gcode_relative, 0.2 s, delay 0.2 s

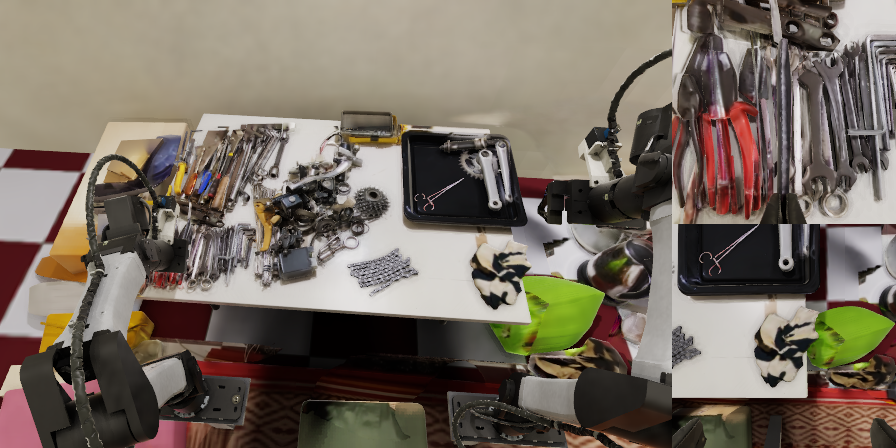R 275 -346 305, 45 1 -89, 0 -100 -1, 93. L 264 376 94, 50 3 -86, 1 -100 -2, 5. Camera -122 21 842, 54 3 -84, 6 -100 1

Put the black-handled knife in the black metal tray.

T2 G91 G1 X18.4 Y-47.5 Z15.2 A0.1 B-1.8 C-4.2 S0.0
